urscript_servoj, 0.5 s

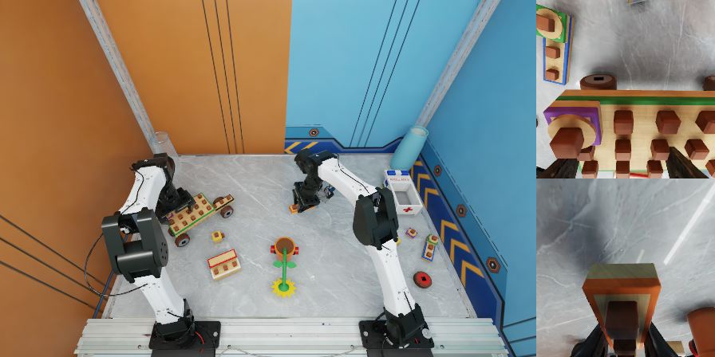R joints 26 137 125 -74 -17 100, 408 -52 66, -8 27 -96, -96 -29 0, 31. L joints 11 105 90 -74 1 -28, 337 368 124, 2 -2 -100, 64 -77 3, 77. Camera -135 58 871, 65 1 -76, 0 -100 -1
servoj([0.4545, 2.3996, 2.1734, -1.2952, -0.2889, 1.7426]) # right
rq_move(171) # right
servoj([0.1894, 1.8310, 1.5663, -1.2938, 0.0234, -0.4960]) # left
rq_move(46) # left

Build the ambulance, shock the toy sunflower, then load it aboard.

rq_move(255) # right
servoj([0.1968, 1.8678, 1.5474, -1.2827, 0.0346, -0.4662]) # left
rq_move(157) # left
